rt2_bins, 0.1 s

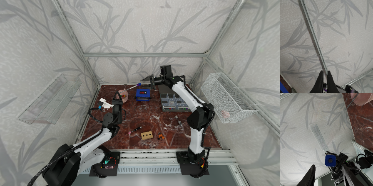R 425 38 333, 2 97 -23, -42 -20 -89, 43. L 335 210 337, 93 8 36, -33 -27 90, 5. Camera -45 55 798, 63 1 -77, 0 -100 -1

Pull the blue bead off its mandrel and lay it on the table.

0 128 130 128 128 128 128 134 128 128 128 128 128 128 255
